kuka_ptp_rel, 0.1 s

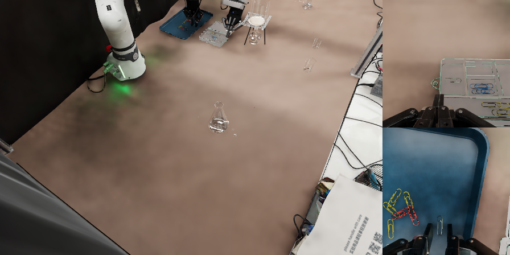R joints 52 28 27 -133 -32 157 9, 59 -20 17, 0 1 -100, 100 9 0, 24. L joints -68 35 6 -118 -113 159 134, 299 -40 27, 0 -64 -77, -100 1 0, 2. Camera 845 -1142 900, -36 44 -82, 83 55 -7

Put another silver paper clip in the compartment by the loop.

R: PTP_REL {A1 0.14, A2 0.13, A3 -0.12, A4 0.11, A5 -0.17, A6 -0.04, A7 0.15}
R: GRIP(22.7)
L: GRIP(0.0)
